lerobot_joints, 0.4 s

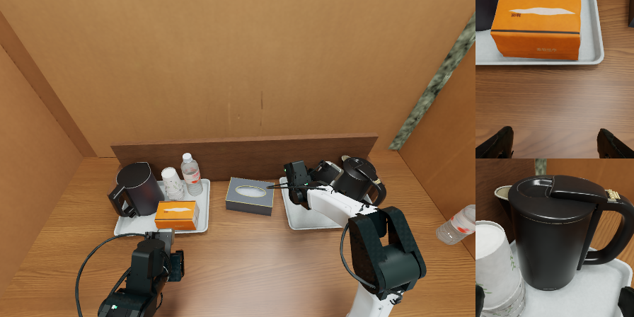R joints 15 106 69 -20 64 49, 431 -295 174, 46 -81 -36, -86 -51 7, 87. L joints -10 33 28 -41 -8 -7, 216 233 153, 71 1 -70, 1 -100 0, 54. Camera -43 31 820, 69 0 -73, -2 -100 -2
{"right_j1.pos": 15.1, "right_j2.pos": 106.5, "right_j3.pos": 69.4, "right_j4.pos": -19.6, "right_j5.pos": 64.1, "right_j6.pos": 49.3, "right_grip.pos": 99, "left_j1.pos": -10.2, "left_j2.pos": 32.9, "left_j3.pos": 28.0, "left_j4.pos": -40.5, "left_j5.pos": -7.8, "left_j6.pos": -7.4, "left_grip.pos": 62}

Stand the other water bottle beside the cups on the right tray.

{"right_j1.pos": 9.0, "right_j2.pos": 91.7, "right_j3.pos": 53.3, "right_j4.pos": -7.3, "right_j5.pos": 61.9, "right_j6.pos": 39.6, "right_grip.pos": 100, "left_j1.pos": -10.2, "left_j2.pos": 32.9, "left_j3.pos": 28.0, "left_j4.pos": -40.5, "left_j5.pos": -7.8, "left_j6.pos": -7.4, "left_grip.pos": 62}
